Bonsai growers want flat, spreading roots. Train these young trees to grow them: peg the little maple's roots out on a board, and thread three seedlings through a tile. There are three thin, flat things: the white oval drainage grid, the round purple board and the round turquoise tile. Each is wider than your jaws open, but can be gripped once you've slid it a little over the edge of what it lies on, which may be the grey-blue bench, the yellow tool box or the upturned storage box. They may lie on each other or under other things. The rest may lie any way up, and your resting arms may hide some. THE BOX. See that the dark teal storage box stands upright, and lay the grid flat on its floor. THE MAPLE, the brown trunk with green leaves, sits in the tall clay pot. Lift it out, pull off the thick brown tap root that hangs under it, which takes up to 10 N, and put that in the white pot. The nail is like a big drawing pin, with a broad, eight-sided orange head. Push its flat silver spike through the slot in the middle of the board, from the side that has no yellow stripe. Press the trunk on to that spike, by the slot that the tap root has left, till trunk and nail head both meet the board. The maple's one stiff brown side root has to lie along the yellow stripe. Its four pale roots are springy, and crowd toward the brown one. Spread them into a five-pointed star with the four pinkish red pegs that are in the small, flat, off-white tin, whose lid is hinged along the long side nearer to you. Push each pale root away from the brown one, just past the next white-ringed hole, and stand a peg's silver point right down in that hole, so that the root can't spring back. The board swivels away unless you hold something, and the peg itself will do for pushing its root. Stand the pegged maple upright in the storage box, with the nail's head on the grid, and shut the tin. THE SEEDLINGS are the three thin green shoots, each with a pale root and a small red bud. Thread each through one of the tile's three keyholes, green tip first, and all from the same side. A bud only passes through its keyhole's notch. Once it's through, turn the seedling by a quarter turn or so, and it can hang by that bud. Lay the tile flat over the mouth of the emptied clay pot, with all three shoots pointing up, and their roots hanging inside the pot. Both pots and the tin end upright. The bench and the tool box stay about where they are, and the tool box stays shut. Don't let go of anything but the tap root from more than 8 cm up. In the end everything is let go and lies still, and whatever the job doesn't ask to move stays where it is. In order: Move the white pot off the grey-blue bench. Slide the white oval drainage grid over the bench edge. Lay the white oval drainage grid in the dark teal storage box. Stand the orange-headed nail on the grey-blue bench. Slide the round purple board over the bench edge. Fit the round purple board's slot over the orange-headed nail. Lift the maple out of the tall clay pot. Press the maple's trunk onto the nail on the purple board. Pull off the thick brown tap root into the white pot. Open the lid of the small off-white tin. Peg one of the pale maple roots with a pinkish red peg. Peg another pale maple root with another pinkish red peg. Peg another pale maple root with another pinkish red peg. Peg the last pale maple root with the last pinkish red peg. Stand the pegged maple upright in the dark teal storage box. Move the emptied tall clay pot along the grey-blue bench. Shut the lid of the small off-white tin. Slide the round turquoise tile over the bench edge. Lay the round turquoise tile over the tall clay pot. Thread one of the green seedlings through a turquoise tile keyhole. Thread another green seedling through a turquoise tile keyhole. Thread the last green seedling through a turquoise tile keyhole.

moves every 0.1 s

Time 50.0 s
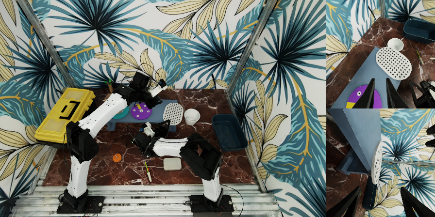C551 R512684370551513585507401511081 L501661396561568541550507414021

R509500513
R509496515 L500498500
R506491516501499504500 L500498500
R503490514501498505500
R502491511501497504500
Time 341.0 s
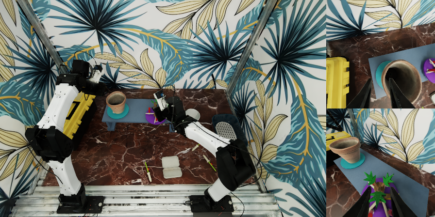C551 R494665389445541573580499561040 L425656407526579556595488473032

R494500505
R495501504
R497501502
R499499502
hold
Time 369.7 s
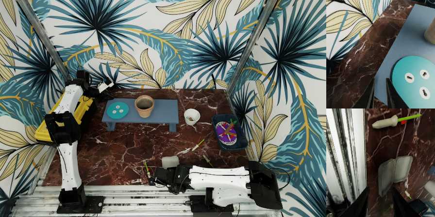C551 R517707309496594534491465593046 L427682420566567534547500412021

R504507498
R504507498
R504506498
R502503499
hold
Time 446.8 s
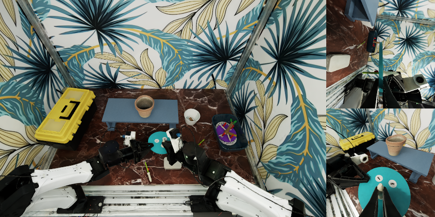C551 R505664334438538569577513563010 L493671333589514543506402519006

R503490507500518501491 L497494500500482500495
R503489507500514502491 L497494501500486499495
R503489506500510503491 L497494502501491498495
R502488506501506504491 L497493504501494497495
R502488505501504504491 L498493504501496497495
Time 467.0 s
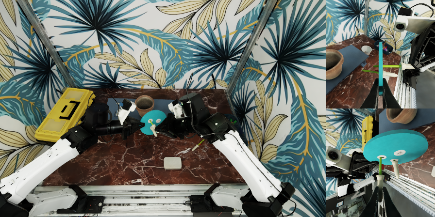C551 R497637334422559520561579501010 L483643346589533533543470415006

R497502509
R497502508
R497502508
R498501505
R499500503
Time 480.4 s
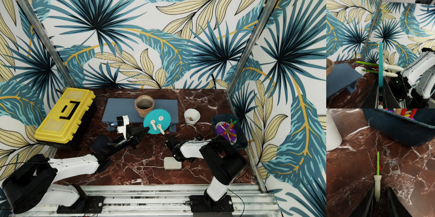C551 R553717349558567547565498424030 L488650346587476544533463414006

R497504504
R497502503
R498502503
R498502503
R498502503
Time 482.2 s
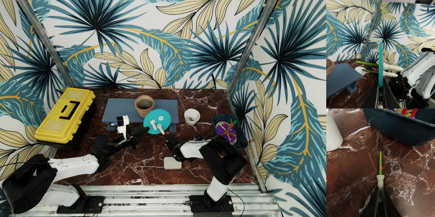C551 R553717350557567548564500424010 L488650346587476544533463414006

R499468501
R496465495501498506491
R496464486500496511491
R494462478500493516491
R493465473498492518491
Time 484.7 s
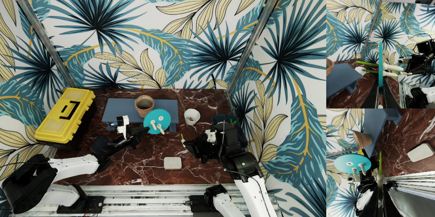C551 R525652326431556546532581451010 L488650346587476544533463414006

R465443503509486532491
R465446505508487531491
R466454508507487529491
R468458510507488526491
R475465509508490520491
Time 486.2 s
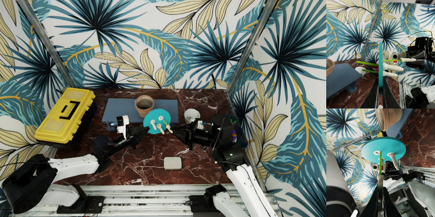C551 R510638334410522538504590457010 L488650347587476544534463414006

R497491497504497502491
R498492498503498501491
R499495498
R500498500
R501497500
R501497500
R501497500
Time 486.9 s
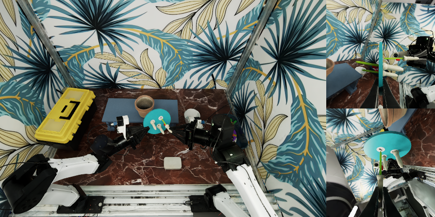C551 R510636333409519536503592460010 L488650347587476544534463414006

R501498500
hold
hold
hold
R500501501
hold
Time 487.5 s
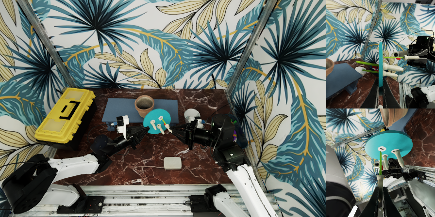C551 R510635333409519536503592460010 L488650347587476544534463414006

R499501502
R499502503500499500491
R499502503
R499501502
hold
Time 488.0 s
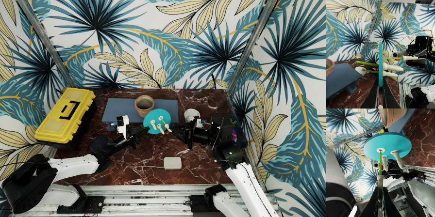C551 R509636334409520535504591459010 L488650347587476544534463414006

hold
R500498499
hold
hold
hold
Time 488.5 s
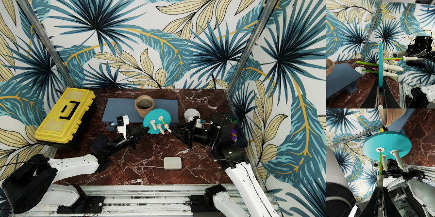C551 R509636334408520534504591459010 L488650347587476544534463414006

hold
hold
hold
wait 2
R501500500
R503499500501499500491
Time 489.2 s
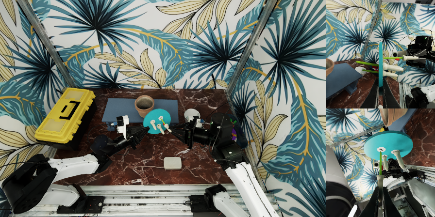C551 R509636334408519534504592460010 L488650347587476544534463414006

R504500501
R504500501501499501491
hold
hold
R500502500
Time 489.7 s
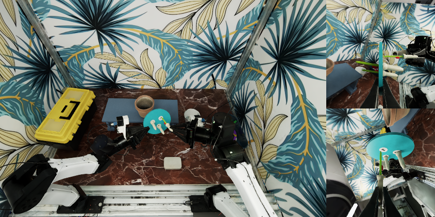C551 R510635334408518534504592462010 L488650347587476544534463414006

R500503500
R500504501
R500504501
R500504501
R500504501
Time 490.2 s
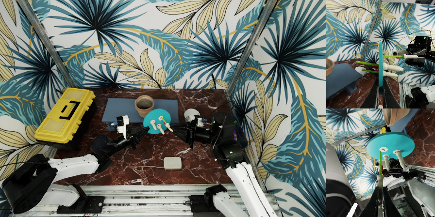C551 R510635334407517533504592462010 L488650347587476544534463414006

R500503501
R500502501
hold
hold
R500502500
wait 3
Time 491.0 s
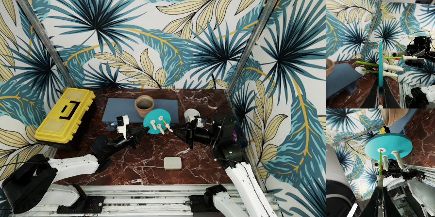C551 R510636334407518533504592461010 L488650347587476544534463414006

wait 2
R499500502
R499500503
R499501505
R498502506
R498502506
R497502506
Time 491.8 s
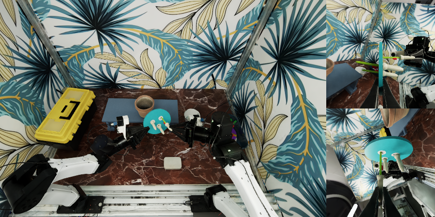C551 R510636336407518533504592461010 L488650347587476544534463414006

R498501504
R499501503
R499500502
hold
hold
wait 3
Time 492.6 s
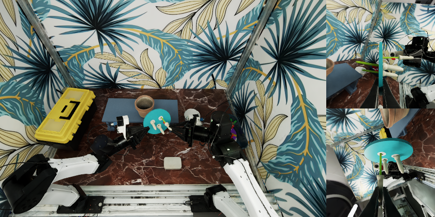C551 R509637336407518533504592461010 L488650347587476544534463414006

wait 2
R499500502
R498501503
R497502506
R496503509
R496504510
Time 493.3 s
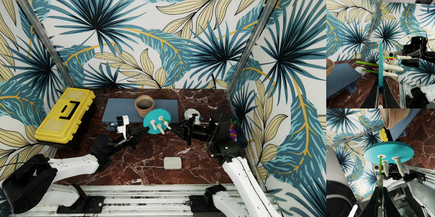C551 R508638338407518533504592461010 L488650347587476544534463414006

R497504509
R497503507
R497503507
R497503508
R498503508
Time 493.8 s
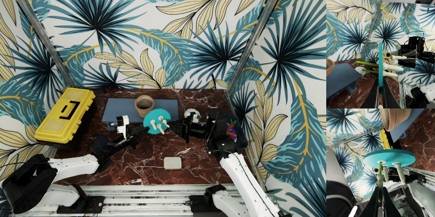C551 R507639341407518533504592461010 L488650347587476544534463414006

R499502505
R499501503
hold
hold
R499500501500503499491
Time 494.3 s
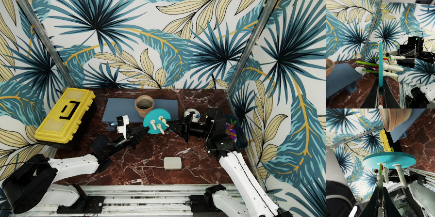C551 R507639342407518533504592461010 L488650347587476544534463414006

R498499500500504498491
R498499500499506498491
R498498499499507498491
R499498499499506498491
R499499501499505498491
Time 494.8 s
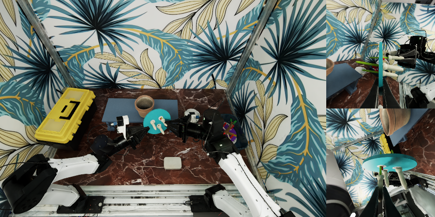C551 R505640343410520539503592461010 L488650346587476544534463414006

R499500503499503498491
R498501505
R499501504
R498500505
R498500506
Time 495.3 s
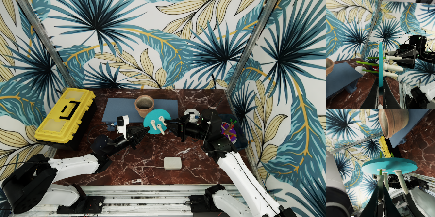C551 R505641345411521541504592460010 L488650346587477544534462414006

R498499505
R498499506
R497499506
R498499505
R499498503
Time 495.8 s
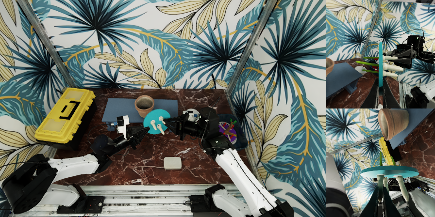C551 R504642347411521541504592460010 L488650347587477544534462414006

R499496500
R499496500
R500496500
R500496500
R500497499
hold
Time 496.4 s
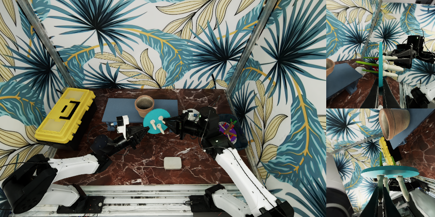C551 R503642348411522541504592460010 L488650347586476544534463414006

hold
hold
hold
R501500499501499496491 L499498500498501504495
R501499498503497492491 L497495501497503508495
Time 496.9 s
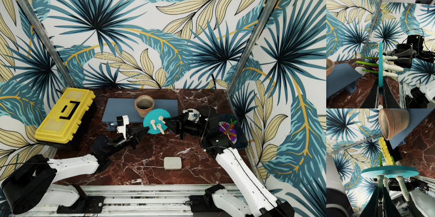C551 R503641347411523540506592460010 L487649346587477544534463414006

R501500498504496489491 L497493502496504511495
R501503499505495488491 L497496503495505513495
R501510499503495486491 L499502503493506515495
R501515499502495485491 L499507503491506517495
R502516498501495485491 L500507503491506517495
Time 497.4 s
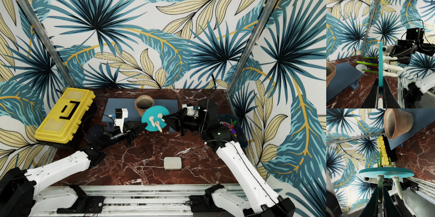C551 R503637348412531537520593470010 L486643348591489539533464413006

R502515497502495485491 L500507502491506517495
R502515497502495485491 L500507501491506517495
R502514497502495485491 L499506500491506517495
R501514496502494485491 L498506500491507517495
R501513495502494485491 L498506499492507517495
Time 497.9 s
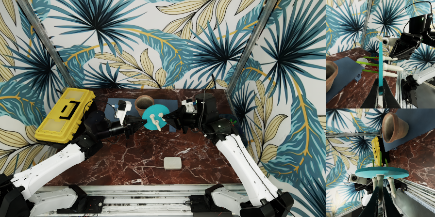C551 R504637348416542535536591478010 L486640349594507534534464413006

R501514495501494484491 L498506499491507516495
R502515495501494484491 L499508499491507516495
R502517496500494484491 L500510500490507516495
R502518495500494484491 L501510499490507517495
R502517494500494484491 L500510499490508517495
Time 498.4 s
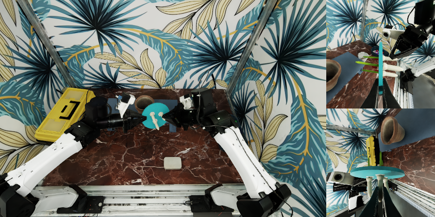C551 R504637349422553534551585486010 L485637351593525528535465413006

R502516494500494484491 L500509498490508516495
R501515493500494484491 L500508497490508516495
R501515492500493485491 L499509496490508515495
R500515492498494489491 L499511495491506512495
R500515491497495492491 L498513493493505508495
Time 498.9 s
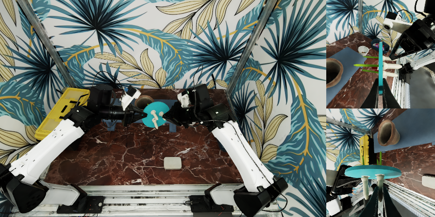C551 R504638349429562534564576494010 L486635352590540520535466413006

R500514492496497495491 L498514493494504505495
R500511493496498497491 L499512495494503503495
R500509495497499498491 L500510496494502502495
R500508496497499498491 L500509497494502502495
R500507497497499499491 L500509498495502502495
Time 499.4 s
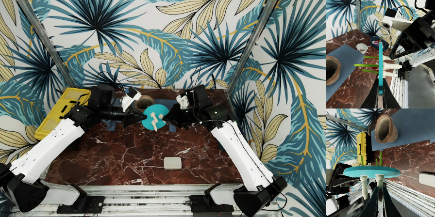C551 R505640348431565531567574493010 L486637351589542517534464413006

R500506498 L499507499496501502495
R499504499 L499505499
R499502500 L499503499
L499502499
L499502500
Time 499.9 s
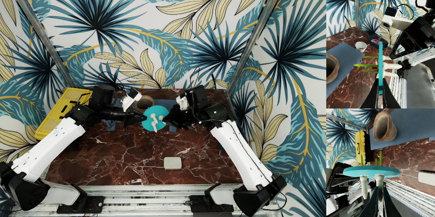C551 R505641347431566529567574492010 L486638350589543515533463413006

hold
hold
hold
hold
R500499501501500500517
R500500501501500500517
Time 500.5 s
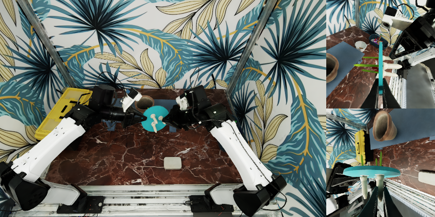C551 R504641347431566529567574492019 L485638350589544515533462414006

R500499501501500500514
hold
L501498501
L501498501
R507493496 L501498501
R514487492499500499500 L501498501
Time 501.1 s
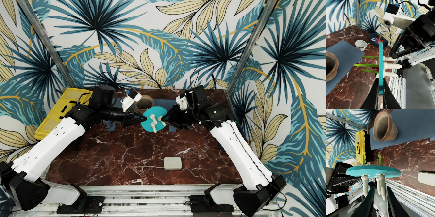C551 R505641347431566529567574493026 L485639350588545515534461414006

R520480488 L501498501
R523474486 L501498501
R516482486 L499492505510501500495
R508492486497498501500 L498486509517501502495
R503498488497498501500 L496484513524501503495
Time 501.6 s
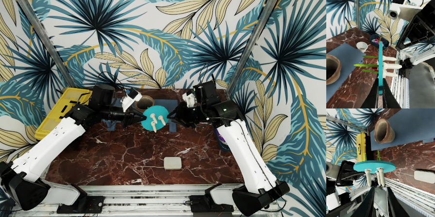C551 R510635346432566531568573493026 L485637351588544517533469411006

R502497490498498501500 L494482516527500504495
R502497491 L493486517529500505495
R503497492 L492486517530500505495
R502496493 L492486517531499505495
R502495495 L491486517531499506495
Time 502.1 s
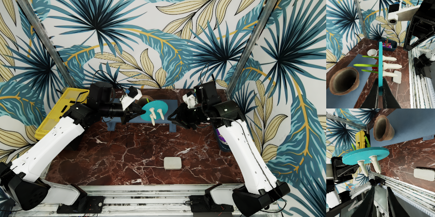C551 R511635344431567528568573492026 L484634357586542529531501405006

R500496497 L490488516531499506495
R500496499 L489491516531498507495
R500497501 L489494516530498508495
R500498501 L490494516530497508495
R493506512503505497500 L490493515529497507495
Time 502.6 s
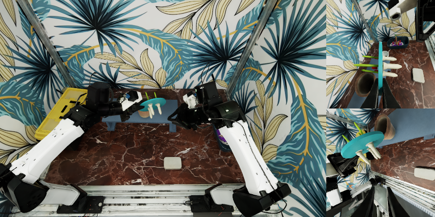C551 R511634344431566528567573493026 L482633363583537542529535411006

R486514524506508495500 L490494514528497507495
R484517530507510494500 L491492512524497506495
R481523537508513493500 L491491512522496505495
R481525544509516492500 L491492511521496505495
R479527548509517491500 L490494511521496505495
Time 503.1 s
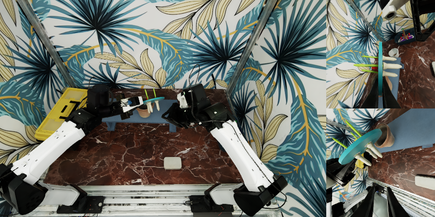C551 R504639351438568539572569494026 L481633368580533551525559423006

R486521539507514493500 L489496512523495507495
R493513528505511496500 L489496514526495508495
R499508518504508498500 L489496516528494509495
R499506512502505499500 L488496517529493510495
R498508508501504499500 L488496517530492510495
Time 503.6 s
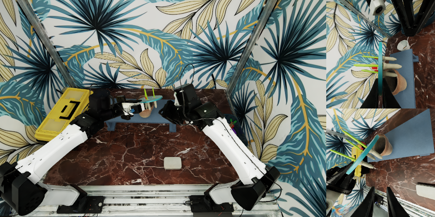C551 R502642358444568548574567491026 L479637373574527561518580443006

R498509507500503499500 L487496517530492510495
R498508505 L487497518530492511495
R498505504 L488497518530491511495
R498503503 L488498518528491510495
R499503501 L489502517524491509495
